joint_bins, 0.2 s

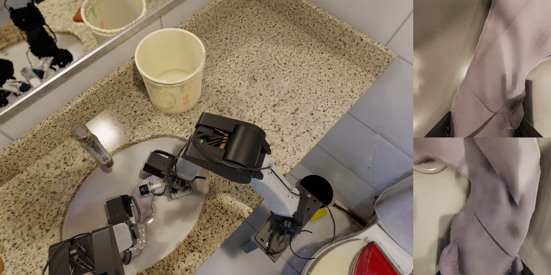R joints 23 124 51 -3 5 -40, 327 -103 -122, 24 1 -97, 86 -46 21, 58. L joints -26 125 49 -5 -12 13, 305 119 -129, 22 12 -97, -60 -77 -23, 68. Camera 64 16 796, 30 -30 -90, -71 -71 0

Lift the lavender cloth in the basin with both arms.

127 121 126 123 128 127 141 126 122 127 122 128 126 170
